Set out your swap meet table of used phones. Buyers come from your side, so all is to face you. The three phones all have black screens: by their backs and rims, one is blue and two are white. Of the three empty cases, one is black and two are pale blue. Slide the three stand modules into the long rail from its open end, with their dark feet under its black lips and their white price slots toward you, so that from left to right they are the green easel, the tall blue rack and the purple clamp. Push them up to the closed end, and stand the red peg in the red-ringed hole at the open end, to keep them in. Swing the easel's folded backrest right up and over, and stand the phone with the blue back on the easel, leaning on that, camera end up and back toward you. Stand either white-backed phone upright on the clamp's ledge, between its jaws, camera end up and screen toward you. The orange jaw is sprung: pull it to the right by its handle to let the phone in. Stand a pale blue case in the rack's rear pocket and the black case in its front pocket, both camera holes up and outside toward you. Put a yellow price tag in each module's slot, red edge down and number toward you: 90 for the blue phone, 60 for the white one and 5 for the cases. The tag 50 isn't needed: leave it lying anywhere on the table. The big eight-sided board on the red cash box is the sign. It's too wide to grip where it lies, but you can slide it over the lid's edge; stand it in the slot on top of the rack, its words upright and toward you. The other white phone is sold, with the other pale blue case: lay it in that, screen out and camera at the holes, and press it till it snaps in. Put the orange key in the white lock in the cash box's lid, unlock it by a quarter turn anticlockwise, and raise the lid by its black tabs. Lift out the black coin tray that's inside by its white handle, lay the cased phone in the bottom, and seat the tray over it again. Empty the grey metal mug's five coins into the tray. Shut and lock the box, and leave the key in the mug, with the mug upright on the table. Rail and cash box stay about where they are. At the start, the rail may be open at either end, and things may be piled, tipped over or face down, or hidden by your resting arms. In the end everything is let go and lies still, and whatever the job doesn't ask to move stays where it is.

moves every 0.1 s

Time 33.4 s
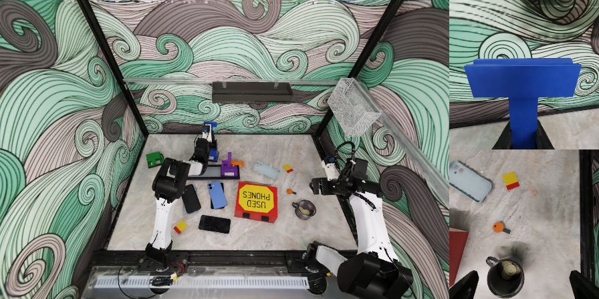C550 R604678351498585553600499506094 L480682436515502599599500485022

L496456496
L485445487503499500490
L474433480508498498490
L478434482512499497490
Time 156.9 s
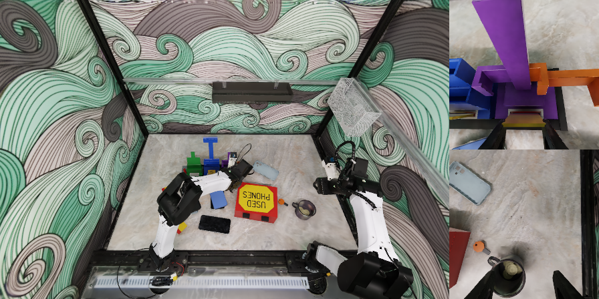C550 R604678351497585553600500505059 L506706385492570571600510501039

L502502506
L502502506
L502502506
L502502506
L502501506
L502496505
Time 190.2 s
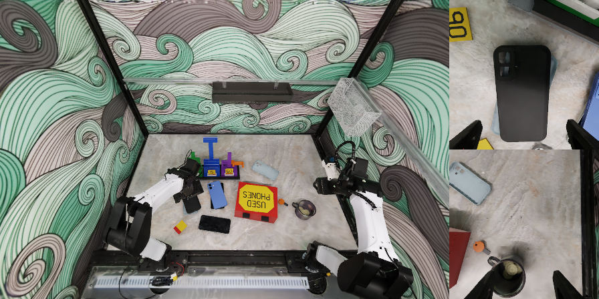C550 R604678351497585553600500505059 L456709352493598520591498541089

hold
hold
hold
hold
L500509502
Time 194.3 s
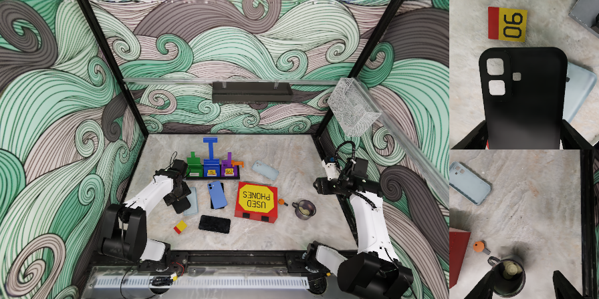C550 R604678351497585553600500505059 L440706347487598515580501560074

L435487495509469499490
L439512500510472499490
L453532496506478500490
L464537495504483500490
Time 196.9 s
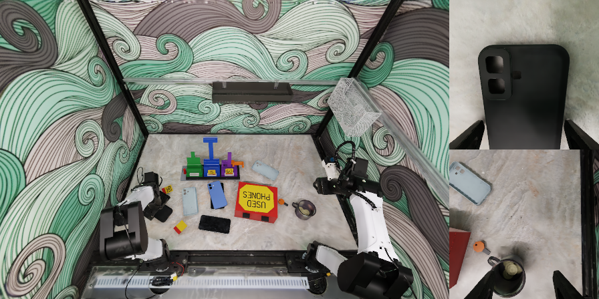C550 R604678351497585553600500505059 L417722338483598508551502586085

L520468490493510497500
L529464504496518496500
L549475515495532494500
L562486518493542492500
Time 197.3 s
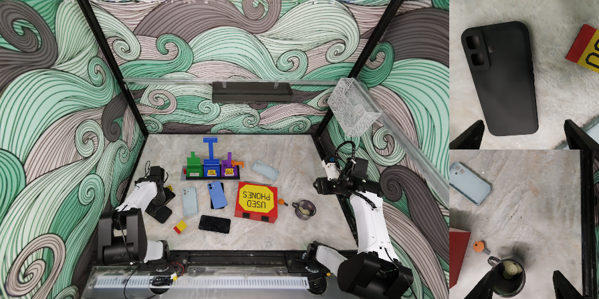C550 R604678351497585553600500505059 L427713341488599507567502574085

L568494517491546492500
L567496517490546492500
L558494517492539494500
L549493516494533495500
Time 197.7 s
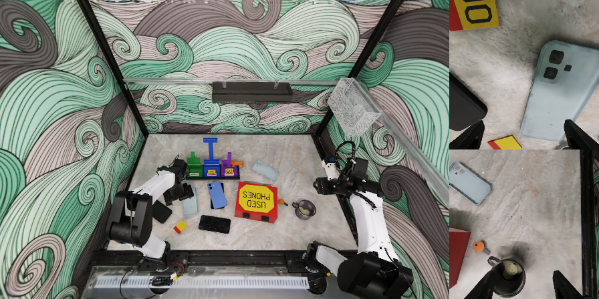C550 R604678351497585553600500505059 L448713347497600502593502536085

L534493513497523496500
L523493510498515498500
L513493506499508499500
L507494503499505500500
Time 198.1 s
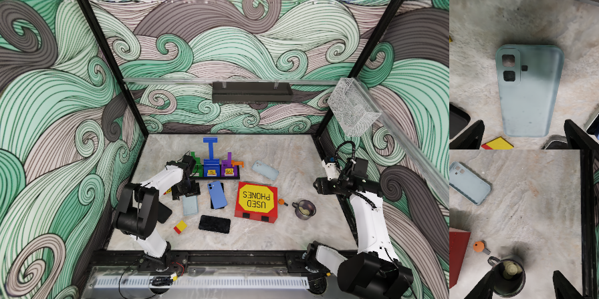C550 R604678351497585553600500505059 L454713351500600501597500523085

L504495500499503500500
L503495500
L504495500
L504495501
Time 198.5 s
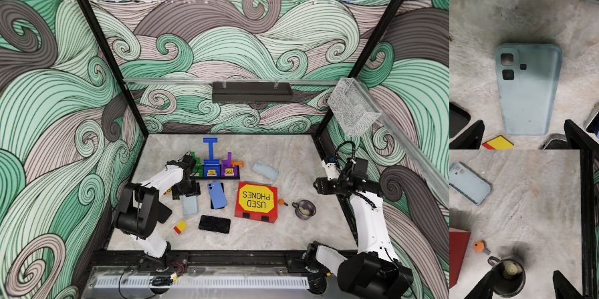C550 R604678351497585553600500505059 L455712351499600500598501522085

L503496501
L502498500
hold
hold
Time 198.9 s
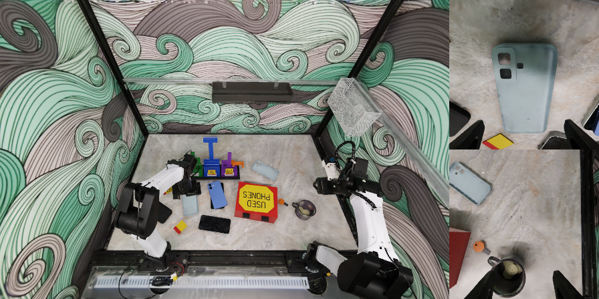C550 R604678351497585553600500505059 L455712351499600499598501520085

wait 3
L500509500
L501516499
L501521499501500499500
L500523497
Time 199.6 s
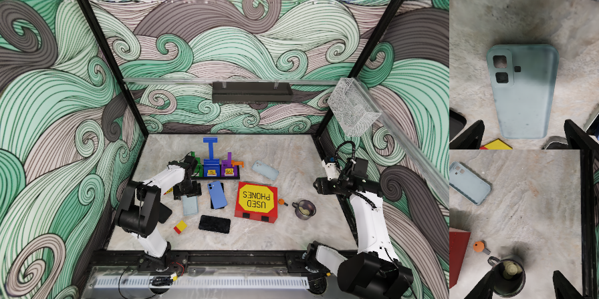C550 R604678351497585553600500505059 L456715351500600499598501520085

L500519497
L500515500
L500514500
L500514499
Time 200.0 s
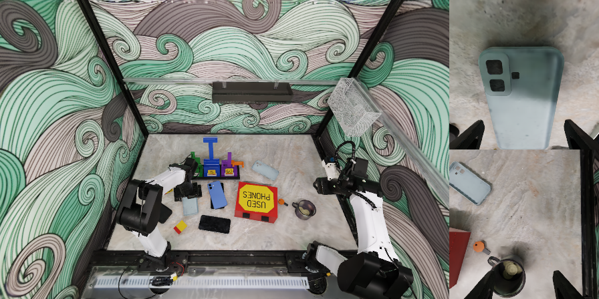C550 R604678351497585553600500505059 L456718351500600500598500520085

L499515498
L499515497
L499513497
L499510497
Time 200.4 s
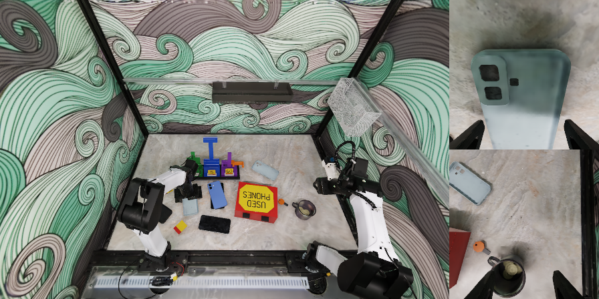C550 R604678351497585553600500505059 L456721351500600500598500520085

L499507498
L499506497
L499506496
L499506496
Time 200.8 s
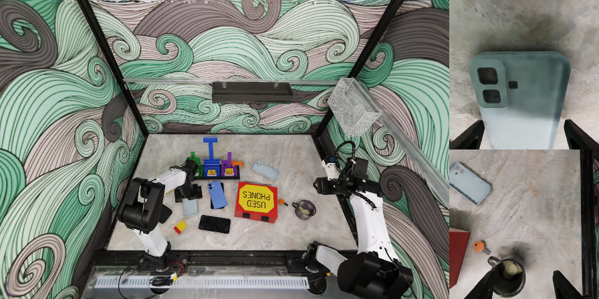C550 R604678351497585553600500505059 L456722351500600501598500520085

L499505496
L499503498
hold
hold
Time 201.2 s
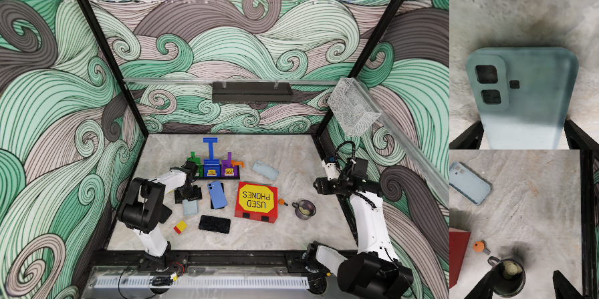C550 R604678351497585553600500505059 L456723350500600500598500520085

hold
hold
hold
L500499500500500500460
L500499500500500500460
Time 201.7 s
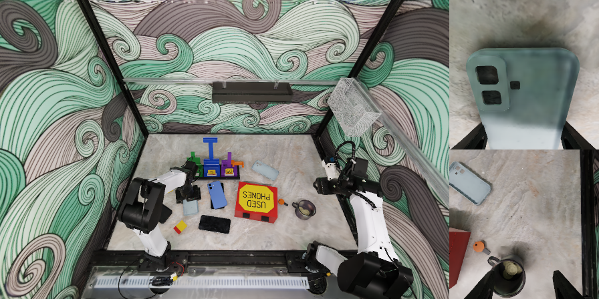C550 R604678351497585553600500505059 L456723350500600500598500520074

L500499500500500500460
L500499500500500500460
L500499500500500500460
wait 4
L499484502503502502490
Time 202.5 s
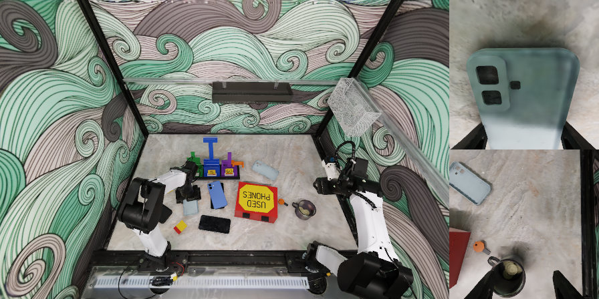C550 R604678351497585553600500505059 L456723350500600500598500520074

L498469505506504505490
L505449525523509507490
L512433548539513508490
L520419562552514508490
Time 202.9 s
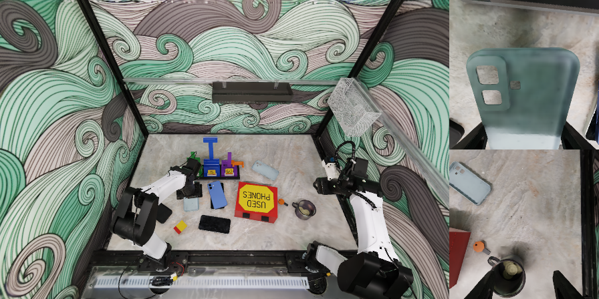C550 R604678351497585553600500505060 L459711354497598519599501510074

L523412570559512507490
L526408570561508504490
L527405568563505502490
L525415559558502500490
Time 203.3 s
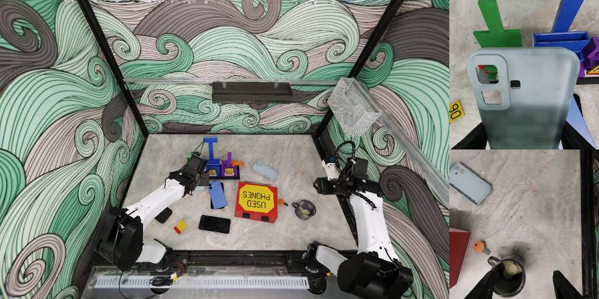C550 R604678351497585553600500505060 L468689370500575566600502498073

L523421552555501498490
L519429545550499496490
L517432540548498495490
L515437536545497493490
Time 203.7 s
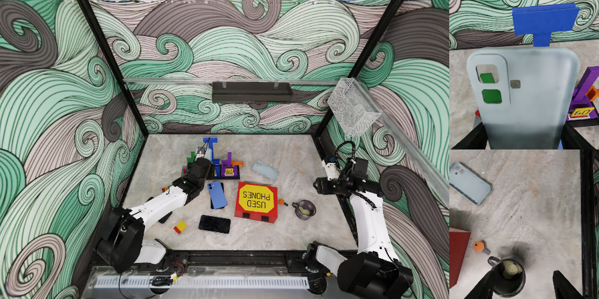C550 R604678351497585553600500505060 L475678381503545589600504495073

L513445532542496493490
L511453528538495493490
L510455525535494492490
L509459521531494492490
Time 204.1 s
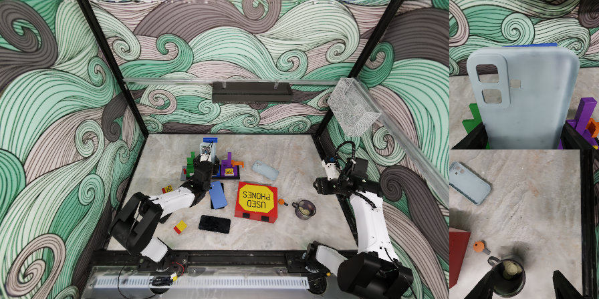C550 R604678351497585553600500505060 L479676389502522598600504497073

L507464517527495492490
L505471512520496494490
L504478509514497496490
L502477505511498496490
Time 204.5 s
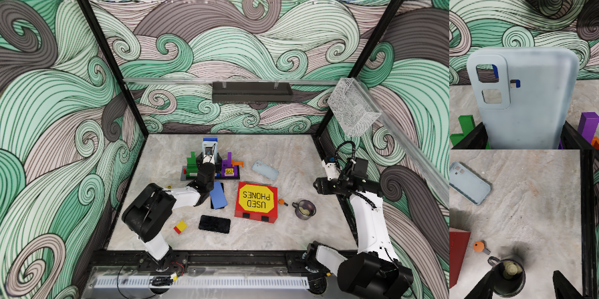C550 R604678351497585553600500505060 L481677393500513599600504499073

L501475504511498495490
L501473503510498495490
L501474503510498495490
L501475503509498495490
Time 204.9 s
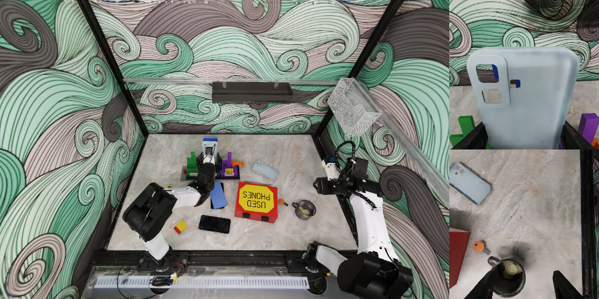C550 R604678351497585553600500505060 L481676393500511599600504500073

L501475503509499495490
L501477503509499496490
L501479503508499496490
L501484502506499497490
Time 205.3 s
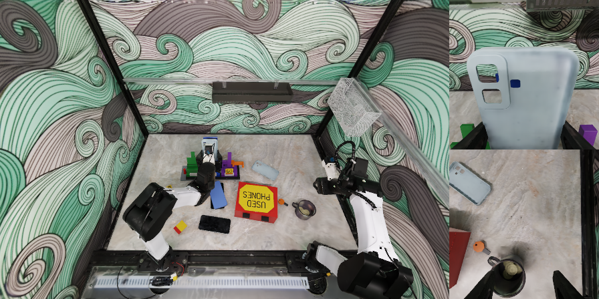C550 R604678351497585553600500505060 L481671393499505600600501501073

L501491501503500498490
L501498500
hold
L500503500
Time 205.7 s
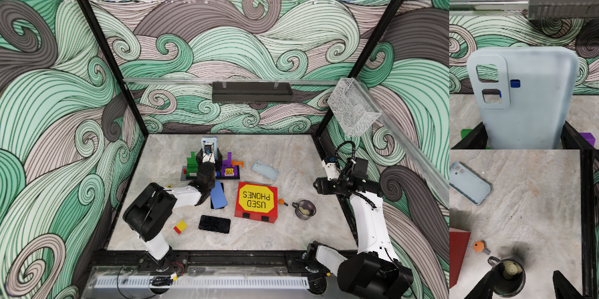C550 R604678351497585553600500505060 L481670394498503600600500502074

L500503500
L500503500
L500502500
L500502500
L500502500
L500502500
L500502500
L500502500
L500502500
L500502500
L500502500
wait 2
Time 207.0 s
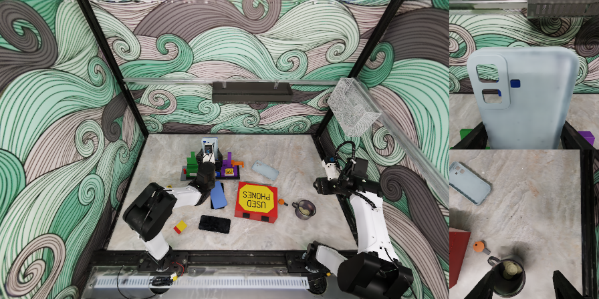C550 R604678351497585553600500505060 L482670394499504600600500501074

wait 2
L500504507
L500508513500501498490
L501507513
L500503514502501497490
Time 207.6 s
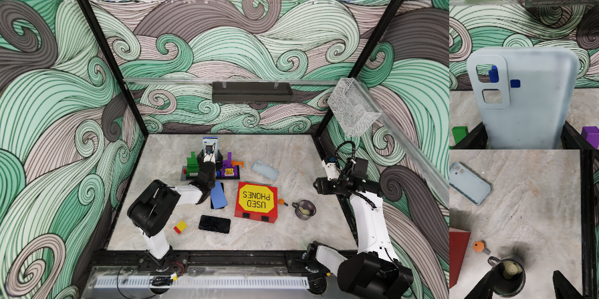C550 R604678351497585553600500505060 L482675396500507600600502500074

L500496512503500496490
L500494512504500496490
L499495509504499496490
L499497506504499496490
